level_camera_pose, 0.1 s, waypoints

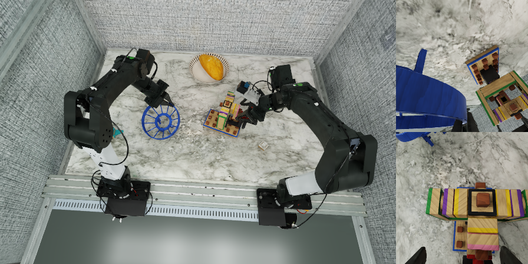R 165 690 449, -66 72 21, 34 4 94, 70. L -106 716 495, 58 81 -4, 60 -40 69, 4. Camera 865, 0 89 46, 100 0 0
R541673362434572521534504594070 L474679374558581496560460569004

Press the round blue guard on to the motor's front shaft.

R541673368435571526538501592070 L476674375568573504572432515000
